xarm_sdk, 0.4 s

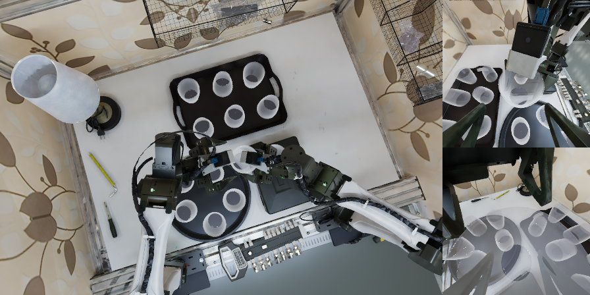R 283 -10 209, 41 77 -48, 88 -48 -1, 69. L 294 39 267, -3 -86 -50, -100 3 0, 94. Camera 254 64 974, 11 -3 -99, -29 -96 0
right.set_servo_cartesian([282.5, -9.6, 208.9, -179.4, -61.2, 61.1])
right.set_gripper_position(618)
left.set_servo_cartesian([293.6, 39.2, 266.9, 179.7, -59.8, -91.4])
left.set_gripper_position(845)

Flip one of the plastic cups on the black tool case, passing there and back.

right.set_servo_cartesian([286.4, -11.3, 207.0, -179.3, -61.2, 60.7])
right.set_gripper_position(254)
left.set_servo_cartesian([288.0, 40.9, 267.4, 177.4, -60.3, -91.9])
left.set_gripper_position(849)
